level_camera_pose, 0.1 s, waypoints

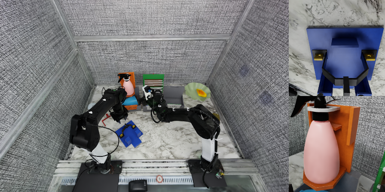R -31 622 580, -62 -3 78, 78 -6 62, 92. L -162 716 409, 7 99 -9, 79 0 62, 36. Camera 856, -1 75 66, 100 2 0
R492655395438497578578494562092 L460679352507599491579500562036

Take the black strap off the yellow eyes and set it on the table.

R492655395438498578578493562093 L462678350506600495577499564036
